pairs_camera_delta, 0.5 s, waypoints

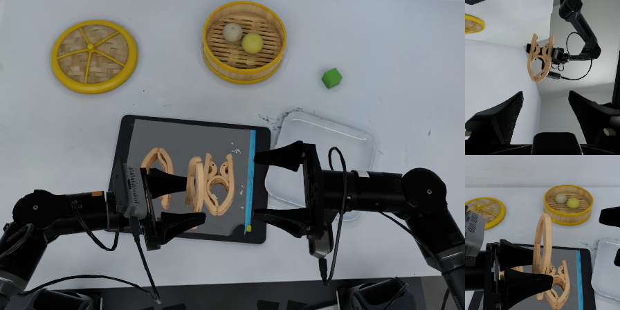R 42 43 572, -100 -8 -5, -4 83 -56, 84. L -64 72 638, 94 -7 33, -29 -69 66, 64. Camera 901, 5 -35 -94

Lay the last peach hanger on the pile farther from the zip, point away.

R: position x=+33 y=-21 z=+54 rotation rx=+1.4 ry=+13.5 rz=+6.7 grip=+1 | L: position x=-71 y=-40 z=+81 rotation rx=-20.7 ry=-29.3 rz=-8.5 grip=-7
